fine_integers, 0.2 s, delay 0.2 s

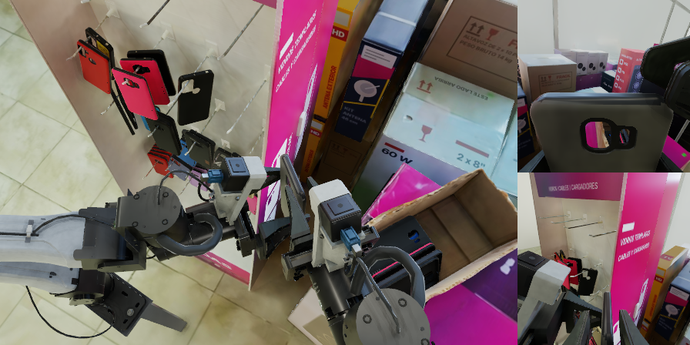R 244 22 386, 62 78 -3, 78 -62 3, 26. L 260 40 313, 79 -61 -1, -61 -78 14, 77. Camera 65 -33 809, 37 24 -90, 54 -84 0
24410,2184,38583,-17093,-8536,-16843,2639,25991,4045,31258,18480,-4906,17378,7680

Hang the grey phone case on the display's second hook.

23810,1521,39436,-16923,-8427,-17005,2654,25906,3946,31216,18450,-4953,17317,6142
